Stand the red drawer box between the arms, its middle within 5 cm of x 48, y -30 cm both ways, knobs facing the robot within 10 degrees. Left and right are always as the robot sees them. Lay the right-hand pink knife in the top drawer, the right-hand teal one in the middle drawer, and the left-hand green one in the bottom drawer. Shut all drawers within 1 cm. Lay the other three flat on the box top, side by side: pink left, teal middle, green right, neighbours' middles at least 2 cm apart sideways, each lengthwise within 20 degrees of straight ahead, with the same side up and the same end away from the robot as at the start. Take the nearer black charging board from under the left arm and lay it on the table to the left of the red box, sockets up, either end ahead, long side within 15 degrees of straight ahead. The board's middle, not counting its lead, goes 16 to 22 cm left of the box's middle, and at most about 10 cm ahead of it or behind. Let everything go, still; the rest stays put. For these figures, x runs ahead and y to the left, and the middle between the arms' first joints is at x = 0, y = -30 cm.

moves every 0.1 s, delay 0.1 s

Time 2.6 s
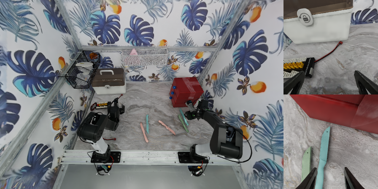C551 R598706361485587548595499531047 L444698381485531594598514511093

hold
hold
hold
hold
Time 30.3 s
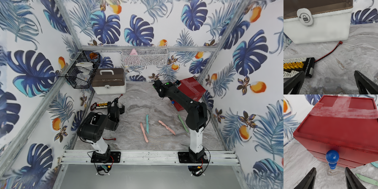C551 R568666389567554551559503420051 L444698381485531594598514511092

R508498501498504497495
R513499505497507497495
R517500507498509497494
R519502506497509497500
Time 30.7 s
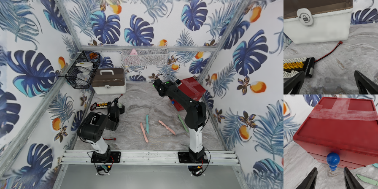C551 R569666391568554549556503418046 L444698381485531594598514511092

R517503502497506496500
R514503502497503497500
R512504501497501497500
R511506502497500497500
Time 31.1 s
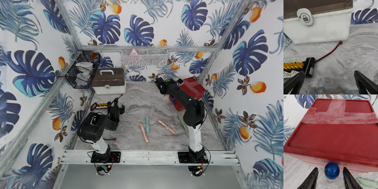C551 R573667393571554544551503414044 L444698381485531594598514511092

R508505501497500497500
R507502500498500497500
R507499500498500497460
R508499499498500497460
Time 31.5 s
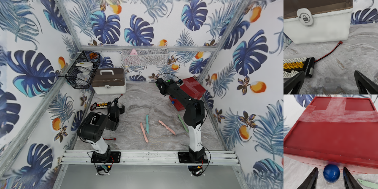C551 R574669393572554543551502414036 L444698381485531594598514511092

R506499499498500497473
R506499499498500497473
R506499499498500497473
R506498499498500497490
R506499499498500497490
R507500494497494497490
R508500488497488497490
R510501483496482497490
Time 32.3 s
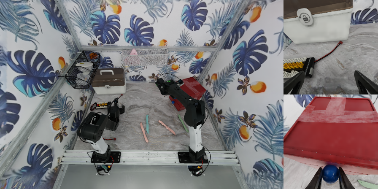C551 R575669393571553545553502415029 L444698381485531594598514511092

R510501481495479498490
R511501482495475498490
R512501484495472499490
R512501486495470499490
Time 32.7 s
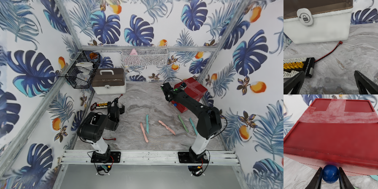C551 R579669385563552558567502426029 L444698381485531594598514511092

R509501489495468499490
R502501496495474498490
R498501498495473498490
R495501500496472498490
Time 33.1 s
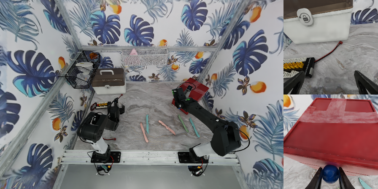C551 R586669379550553569580502440029 L444698381485531594598514511092

R493501499496473499490
R491500498497471499490
R489500499497469499490
R487499499498470499490
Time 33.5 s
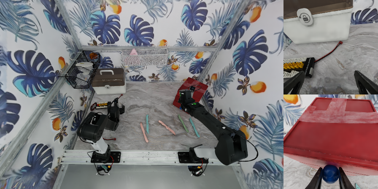C551 R590669378539553575588501453028 L444698381485531594598514511092

R483499499499467499490
R481498499499464500490
R478498499500460500490
R474497499500458500490
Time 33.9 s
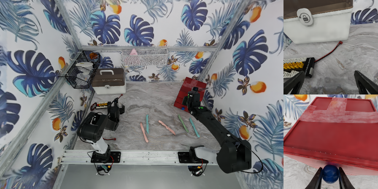C551 R593669376528553580594501466028 L444698381485531594598514511092

R468497499501455501490
R463497499502453501490
R461497499502460501490
R460497498502467501490
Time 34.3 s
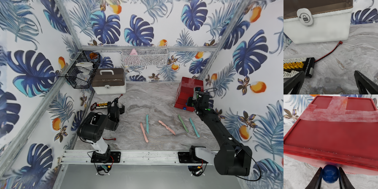C551 R597669376508554584600501490028 L444698381485531594598514511092

R460497497502473502490
R464497497502477502490
R467497497502480502490
R469497497502482502490
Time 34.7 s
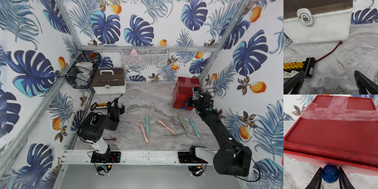C551 R594669376499554584600500500028 L444698381485531594598514511092

R470497497502482502490
R470497497502482502490
R470497497502482502490
R470497497502482502490
R470497497502482502490
R471497498502483503490
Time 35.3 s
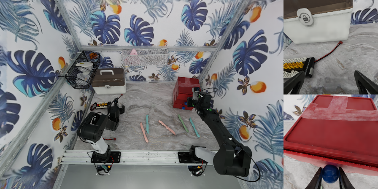C551 R594669376498554584600500502028 L444698381485531594598514511092

R472497498501484503490
R474497498501485503490
R476497498501487503490
R478497498501488503490
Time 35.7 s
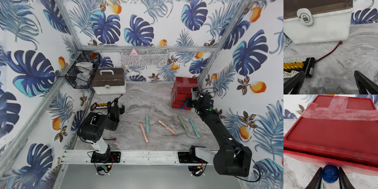C551 R592669376495554584600500506028 L444698381485531594598514511092

R479497498501488503490
R479497498501488503490
R479497498501489503490
R479497498501489503490
R480497498501489503490
R480497498501489503490
R480497498501489503490
R480497498501489503490
R480497498501489503490
R481497498501489503490
R483497499501490503490
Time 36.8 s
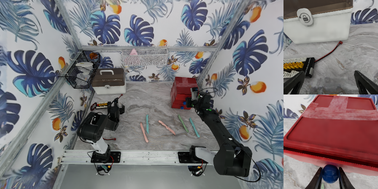C551 R591669376493554584600500509028 L444698381485531594598514511092

R487497499501493503490
R491497500501496503490
R493497500501497504490
R495498500501498504490
